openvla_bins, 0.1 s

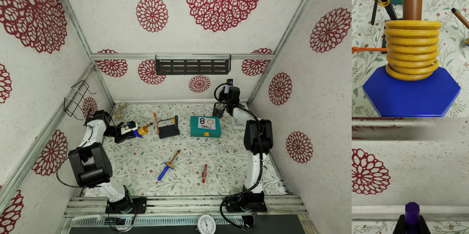R 334 -183 1015, 0 -58 81, 100 0 0, 12. L -246 103 837, 65 23 73, 23 85 -48, 19. Camera 885, 0 -64 -77

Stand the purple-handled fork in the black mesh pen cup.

128 134 135 127 128 128 0 128 128 128 128 128 128 0
